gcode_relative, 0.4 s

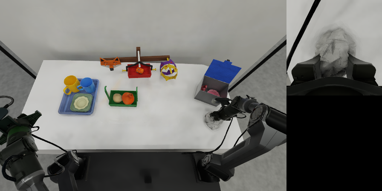R 263 -450 55, 0 0 -100, -3 100 0, 39. L 154 472 331, 56 64 -53, -75 66 1, 21. Camera -4 5 859, 46 -1 -89, 2 -100 2

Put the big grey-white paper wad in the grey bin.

T1 G91 G1 X0.0 Y-0.1 Z25.3 A0.0 B0.0 C0.0 S34.8
T2 G91 G1 X0.0 Y0.0 Z0.0 A0.0 B0.0 C0.0 S20.6
